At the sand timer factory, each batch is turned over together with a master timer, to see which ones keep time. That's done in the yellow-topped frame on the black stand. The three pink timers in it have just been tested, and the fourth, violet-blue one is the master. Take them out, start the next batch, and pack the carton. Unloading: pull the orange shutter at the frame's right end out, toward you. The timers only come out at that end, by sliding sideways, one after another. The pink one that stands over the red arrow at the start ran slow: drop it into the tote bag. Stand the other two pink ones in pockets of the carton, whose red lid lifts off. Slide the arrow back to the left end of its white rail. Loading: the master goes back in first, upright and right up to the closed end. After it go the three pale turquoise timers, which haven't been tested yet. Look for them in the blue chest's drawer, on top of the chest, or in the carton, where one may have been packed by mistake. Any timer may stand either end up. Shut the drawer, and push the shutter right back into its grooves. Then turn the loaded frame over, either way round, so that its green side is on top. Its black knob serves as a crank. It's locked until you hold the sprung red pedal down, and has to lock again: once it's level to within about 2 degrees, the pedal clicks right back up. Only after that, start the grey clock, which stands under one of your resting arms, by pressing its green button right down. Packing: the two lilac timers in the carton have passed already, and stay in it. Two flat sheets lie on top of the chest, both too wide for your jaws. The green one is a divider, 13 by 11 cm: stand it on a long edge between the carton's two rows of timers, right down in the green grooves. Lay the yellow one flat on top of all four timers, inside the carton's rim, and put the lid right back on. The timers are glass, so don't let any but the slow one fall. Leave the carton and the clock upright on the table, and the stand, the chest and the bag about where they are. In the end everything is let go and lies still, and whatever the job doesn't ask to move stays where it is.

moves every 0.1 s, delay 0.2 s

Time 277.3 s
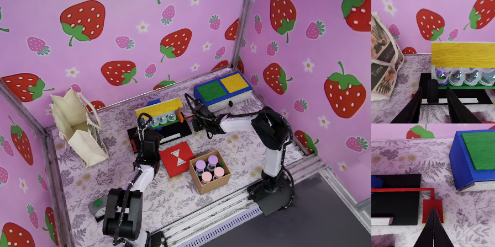C556 R514756427473571566593501536000 L452728396466535587593500536045

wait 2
R497506502501500502500 L498501502500500500492
R494512504503500504500 L497502505500500500492
R495522503502500503500 L497502505500501500484
R499529500 L498502505500501500488
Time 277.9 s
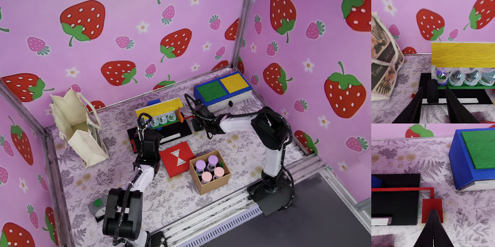C556 R514757427474571566593501536000 L452728396466535587593500536040

R503524497500500500500 L498503504500501500484
R505518495498500499500 L499502504500500500484
R506516494497499497500 L499503504500500500486
R507516493496499497500 L500503504500500500488
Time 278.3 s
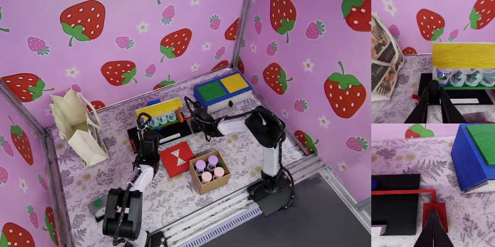C556 R512761429472568568593503535000 L451728396466535587593500536020

R507516493496499497500 L500502504500500500492
R507516493496499497500 L500502504500500500492
R507516493496499497500 L500496504500500500492
R507516493496499497500 L500491504
